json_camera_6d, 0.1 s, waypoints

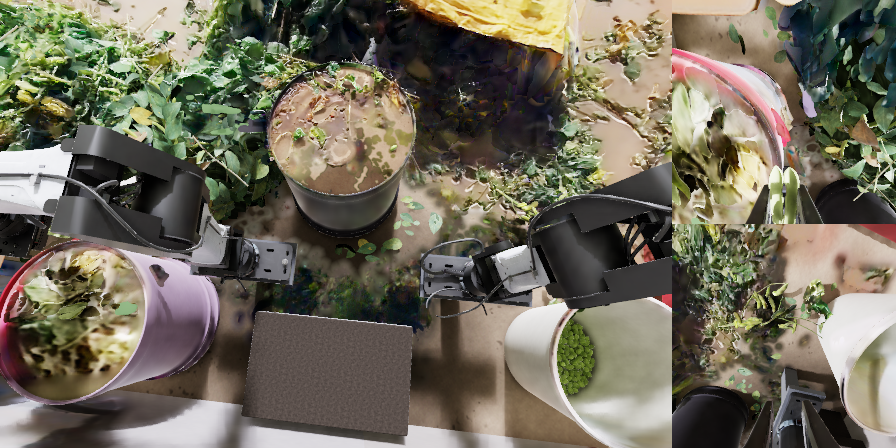R 492 1 550, 10 22 97, 21 95 -24, 22. L -455 10 583, -14 21 97, 13 -96 23, 20. Camera 923, -5 -23 -97
{"right": {"position": [0.492, 0.001, 0.550], "rotation": [0.972, -0.230, -0.048, 0.212, 0.948, -0.238], "gripper": 0.022}, "left": {"position": [-0.455, 0.010, 0.583], "rotation": [-0.981, -0.161, -0.108, 0.133, -0.965, 0.226], "gripper": 0.020}}

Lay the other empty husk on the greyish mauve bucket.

{"right": {"position": [0.477, -0.050, 0.552], "rotation": [0.956, -0.278, -0.097, 0.253, 0.944, -0.212], "gripper": 0.023}, "left": {"position": [-0.461, 0.067, 0.581], "rotation": [-0.988, 0.091, -0.126, -0.120, -0.964, 0.238], "gripper": 0.017}}
